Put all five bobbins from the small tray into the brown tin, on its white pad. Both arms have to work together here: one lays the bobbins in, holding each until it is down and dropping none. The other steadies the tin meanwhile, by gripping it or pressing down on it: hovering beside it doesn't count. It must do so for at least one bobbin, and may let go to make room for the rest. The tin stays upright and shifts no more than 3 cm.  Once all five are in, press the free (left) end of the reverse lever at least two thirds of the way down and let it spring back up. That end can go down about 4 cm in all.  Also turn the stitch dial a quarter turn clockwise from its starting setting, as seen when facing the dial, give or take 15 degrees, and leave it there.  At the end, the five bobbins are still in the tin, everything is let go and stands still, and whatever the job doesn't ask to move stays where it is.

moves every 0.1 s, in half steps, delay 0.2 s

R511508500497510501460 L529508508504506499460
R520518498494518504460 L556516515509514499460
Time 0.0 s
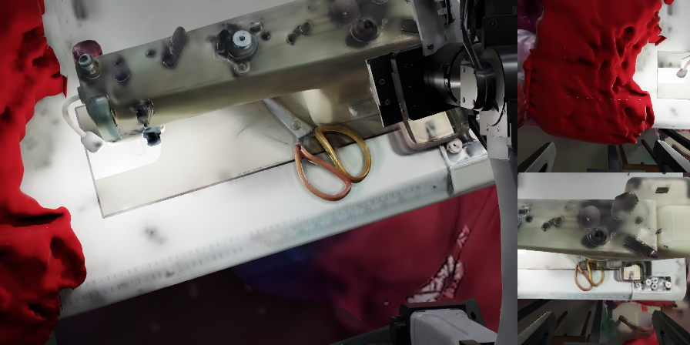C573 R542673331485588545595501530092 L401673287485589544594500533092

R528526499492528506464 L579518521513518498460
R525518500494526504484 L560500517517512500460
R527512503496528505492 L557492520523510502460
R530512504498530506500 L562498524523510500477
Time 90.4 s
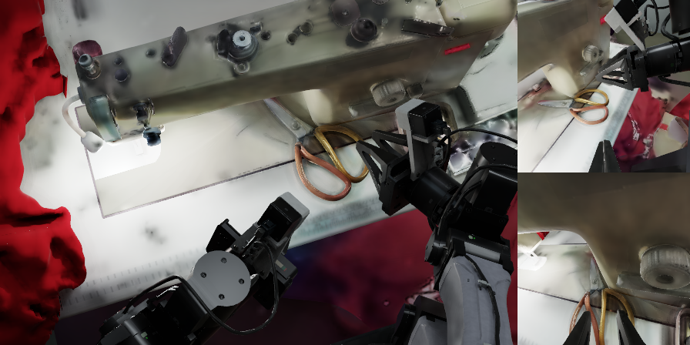C573 R536724329439536571579525555026 L512707298563542565572500431000

R481478512539478486500
R481482512536478487500
R481476512538480488500
R483470511534484488500
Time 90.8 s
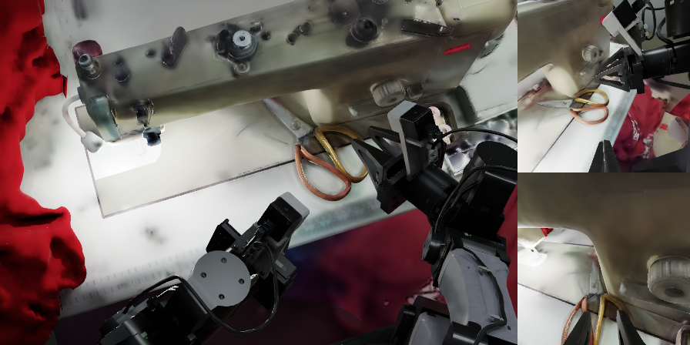C573 R535724331436531570576517562026 L512707298563542565572500431000

R487468508529486491500
R489466507526490492500
R489470507521490495500
R490474505518492496500
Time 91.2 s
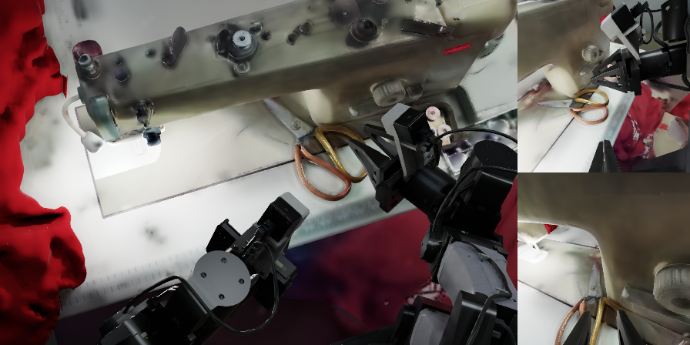C573 R534724331433528569574510567026 L512707298563542565572500431000

R490476503517492495500
R492480504512494496500
R495486502510496497500
R499488504507498498500
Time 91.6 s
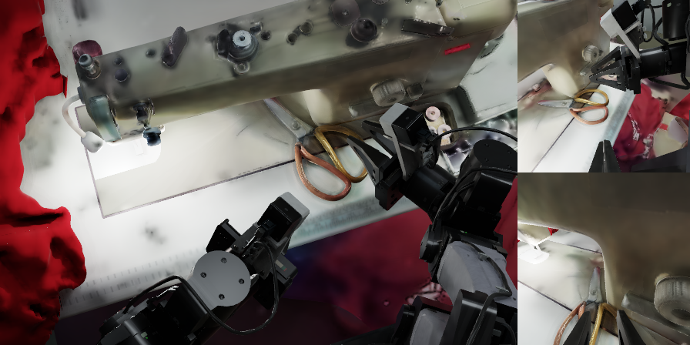C573 R533723332432525569572506569026 L512707298563542565572500431000

R501490504
R501494503
R501496503
hold
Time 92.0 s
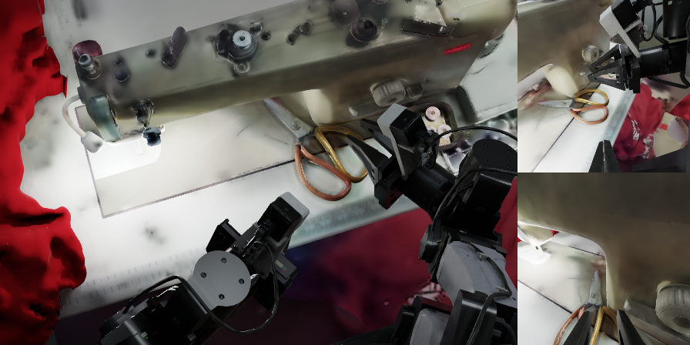C573 R533722332431524569571503570026 L512707298563542565572500431000

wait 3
R496502511500502500528
R491504520500502500528
R489510530498502499515
R495516539496506501500
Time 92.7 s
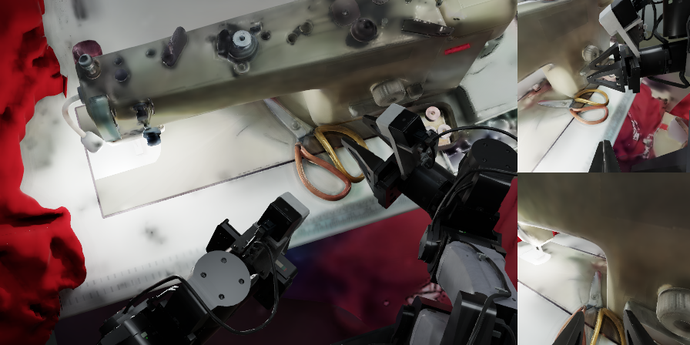C573 R532721332430523568570501572046 L512707298563542565572500431000

R504518537496510499500
R510520533497510497500
R517526523498510495500
R519532517496510494500
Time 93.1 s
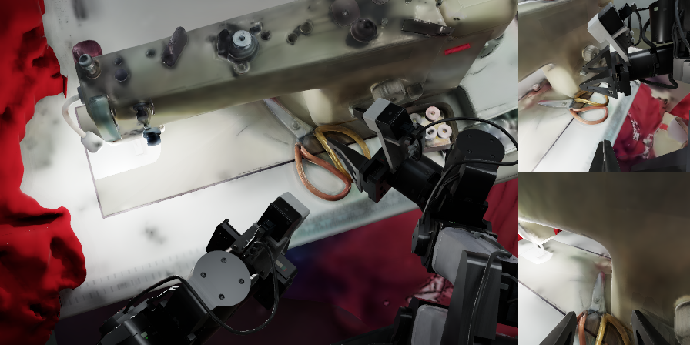C573 R529724334429524566568503573053 L512707298563542565572500431000

R516524514498508495500
R518528510494508494500
R519536507489508494500
R519540507487508495500
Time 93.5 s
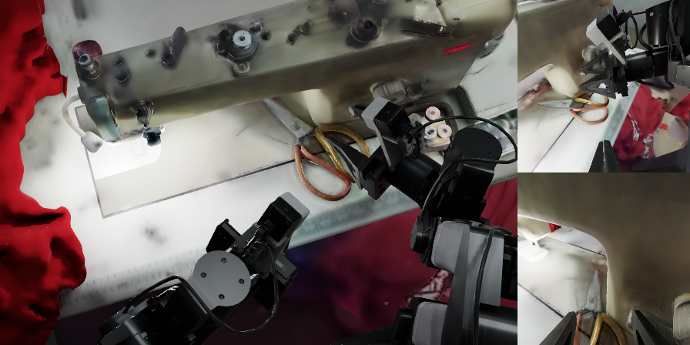C573 R529726336429524566568500573053 L512707298563542565572500431000

R520540505484510497500
R520544505482512498500
R520548505480512497500
R521554507478512497500
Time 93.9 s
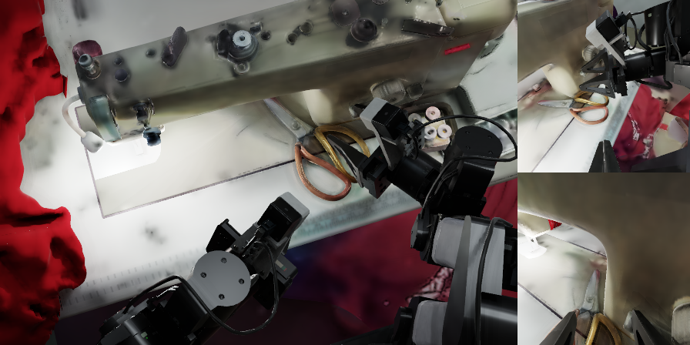C573 R529726336429524566567497574053 L512707298563542565572500431000

R521556507476512496500
R521550505477514498500
R520546503477514498500
R521544501477514498500
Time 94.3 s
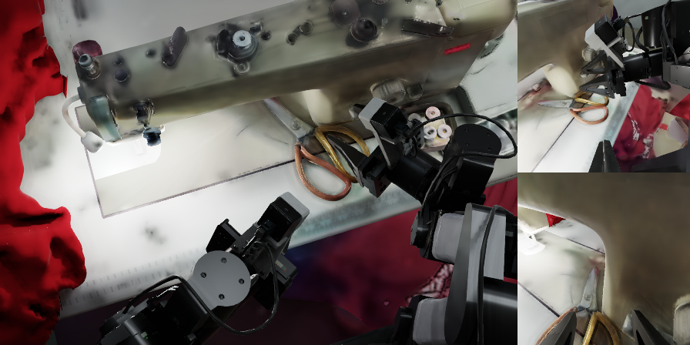C573 R529728337429525565566496575053 L512707298563542565572500431000

R519542500477514500500
R519542500477514500500
R519542500477514500500
R519540500478512501500
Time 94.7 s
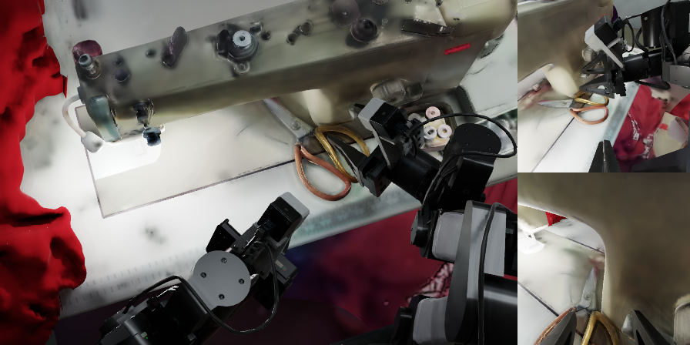C573 R529729337429526565566495575053 L512707298563542565572500431000

R516534501481512500500
R513528500485510499500
R509518499490508499500
R505512498494504500500
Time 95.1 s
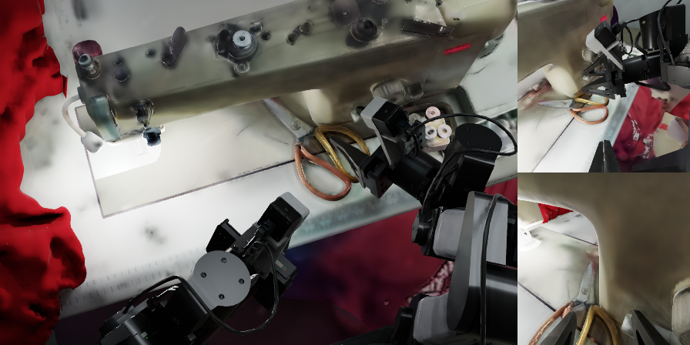C573 R531732338431529566569499572053 L512707298563542565572500431000

R503506497
hold
hold
hold
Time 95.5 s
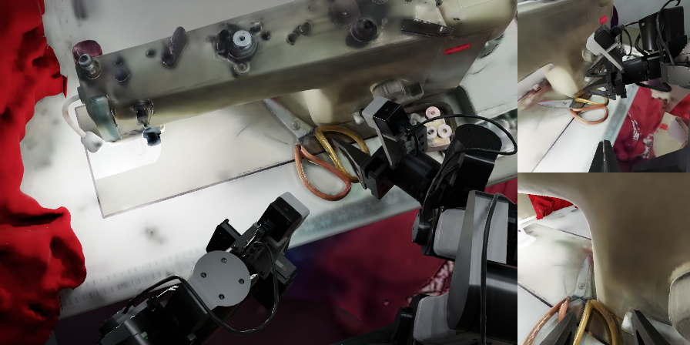C573 R532733338432532567571501571053 L512707298563542565572500431000

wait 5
R493484495501500503500
R489468494504500506500
R486454491506500508500
R482446490509498510500
R480444491509496510500
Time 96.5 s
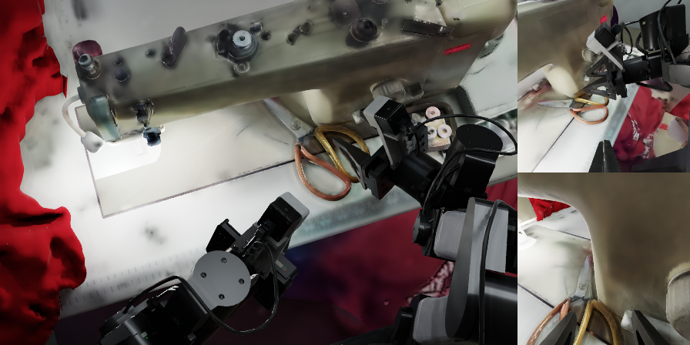C573 R532732337433531567571502570053 L512707298563542565572500431000

R477444488507496509500
R477444488510504497500
R476436490517508483500
R477428492523512472500
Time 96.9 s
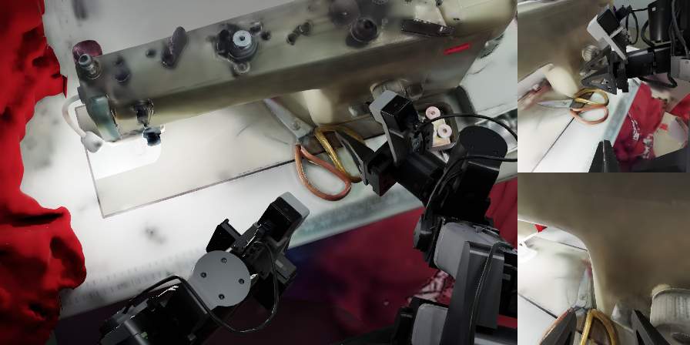C573 R532725337436529571575503566053 L512707298563542565572500431000

R488436498523516466500
R499450504521518463500
R506452513523520457500
R510446520530520457500
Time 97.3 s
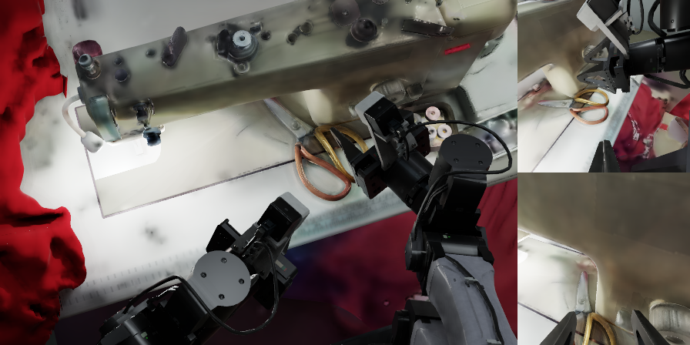C573 R531719335446533578580490559053 L512707298563542565572500431000

R510436525535518455500
R514430526539518456500
R515424529541518455500
R515422531545518456500
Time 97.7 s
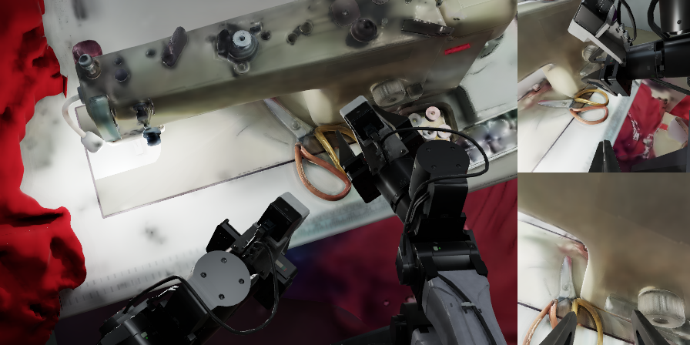C573 R534722335465543583582472550053 L512707298563542565572500431000

R515422531544516460500
R509420529542512470500
R503424527542508477500
R498428525543504481500
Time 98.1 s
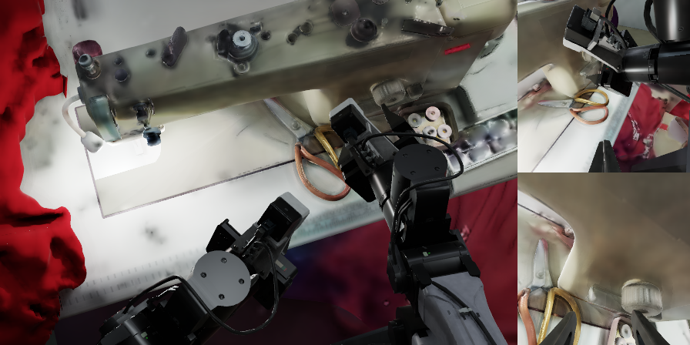C573 R538722336484545588578451540053 L512707298563542565572500431000

R494434523542502483500
R493440519540502482500
R487434519537498490500
R483426519537494496500
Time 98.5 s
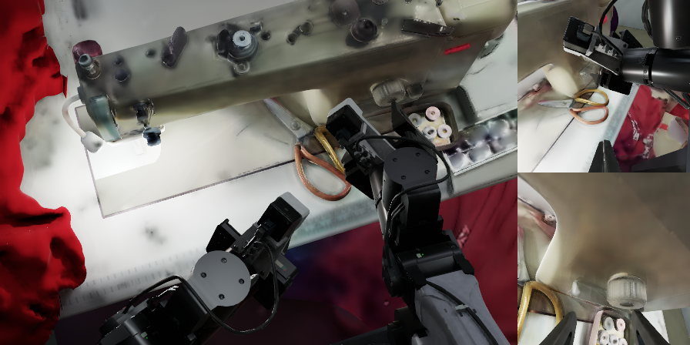C573 R541723337496543590572439532053 L512707298563542565572500431000

R478424520535492502500
R474428519535490504500
R473432518532488505500
R471434515532486507500
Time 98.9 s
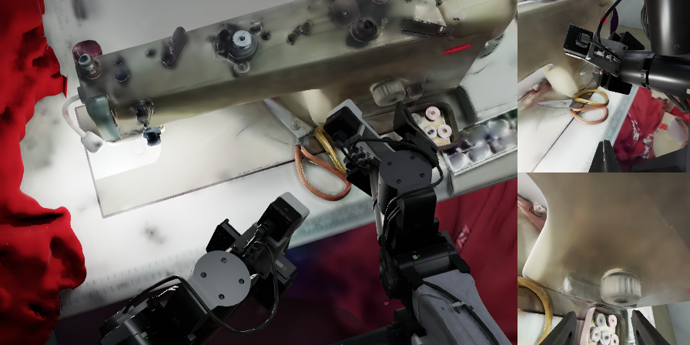C573 R543722337501541591570434528053 L512707298563542565572500431000

R474438514528488505500
R478446514525490507500
R482452511521492507500
R488462509517494506500
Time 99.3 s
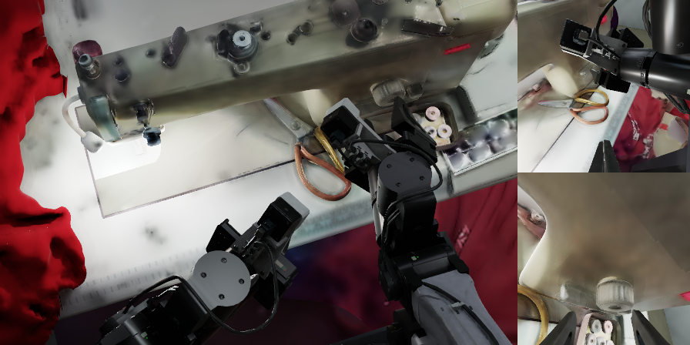C573 R542720338500536593569432526053 L512707298563542565572500431000

R492472506511496504500
R494484504508498503500
R497494501
hold
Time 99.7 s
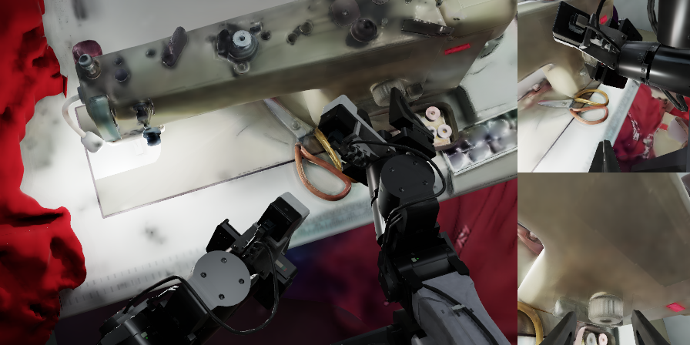C573 R540714340496528596569432523053 L512707298563542565572500431000

R502504501
R503506499
R503506499
R503506499
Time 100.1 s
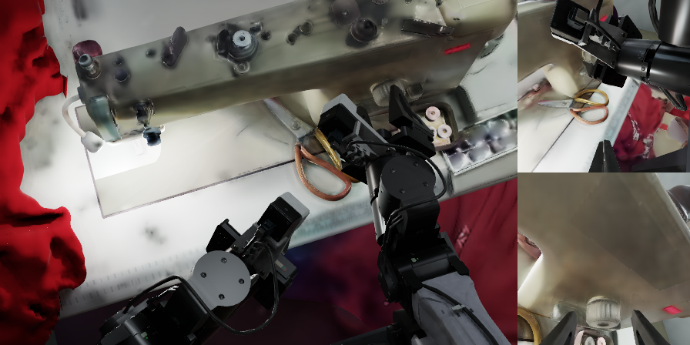C573 R539714340496527596570432522053 L512707298563542565572500431000

R503506499
R503504499
R502504501
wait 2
R509510512
R516516522
R521516526
R519510524
R509492516508496501500
R505488515510496501500
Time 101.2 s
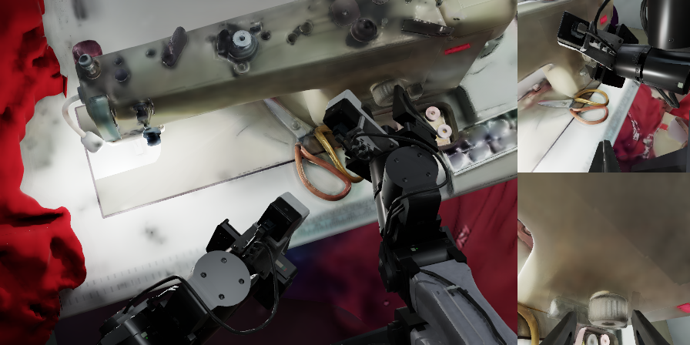C573 R542719342497532595570433525053 L512707298563542565572500431000

R504492512508496501500
R507502511506498500500
R508504507
R508504507
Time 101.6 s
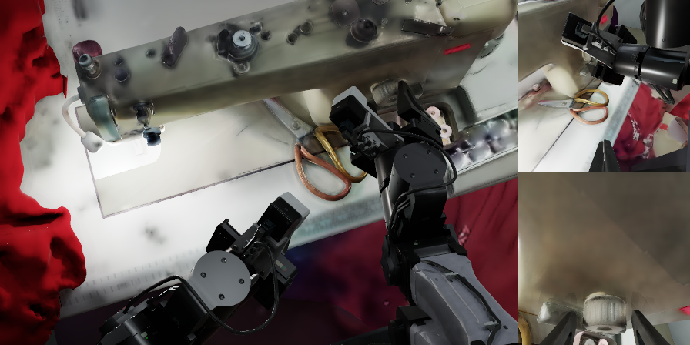C573 R543720344496530595570433524053 L512707298563542565572500431000

R508502507506498500500
R506498506
R503500503
hold
